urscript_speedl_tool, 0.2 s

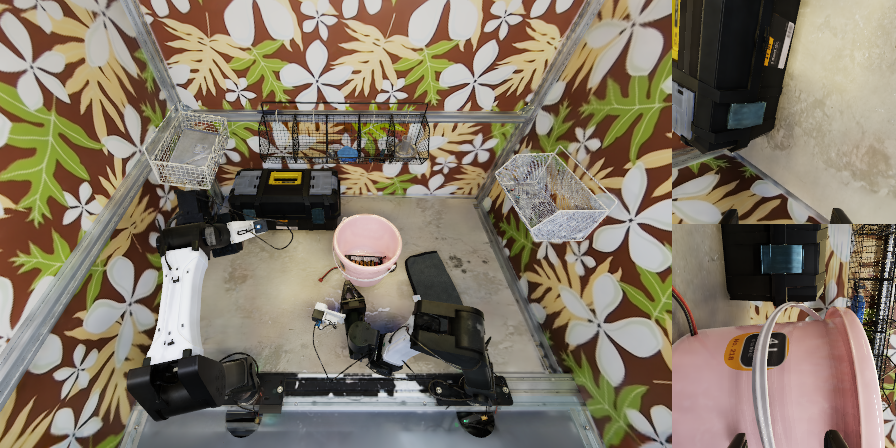R 39 757 364, -13 4 99, 0 -100 4, 33. L -269 604 453, 12 76 64, 21 61 -76, 44. Camera 882, 0 78 63, 100 0 0

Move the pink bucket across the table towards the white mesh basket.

speedl(in_tool([-0.001, 0.000, 0.002, 0.00, 0.00, 0.00]), a=5) # right
rq_move(163) # right
speedl(in_tool([0.000, 0.000, 0.000, 0.00, 0.00, 0.00]), a=5) # left
rq_move(132) # left
